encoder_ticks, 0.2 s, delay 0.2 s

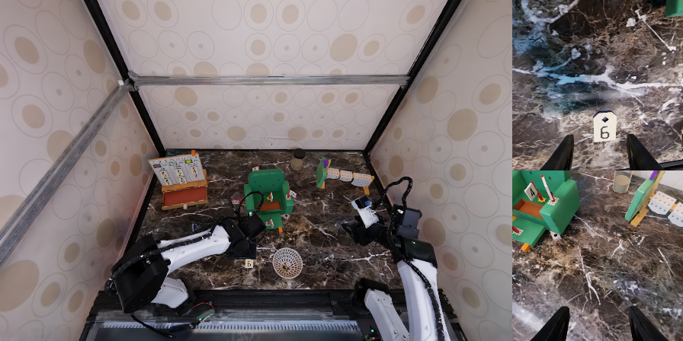R joints -17 42 41 -50 -30 -33, 222 -281 178, 66 34 -67, 47 -88 1, 55. L joints -53 82 47 -45 0 -52, 158 96 53, 10 -13 -99, -2 -99 13, 51. Camera -123 63 884, 64 -1 -77, -1 -100 1
1859,2525,2515,1479,1711,1670,55,1440,2982,2588,1531,2047,1461,51

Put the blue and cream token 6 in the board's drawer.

1859,2525,2515,1479,1711,1670,55,1368,3081,2681,1426,2045,1387,52
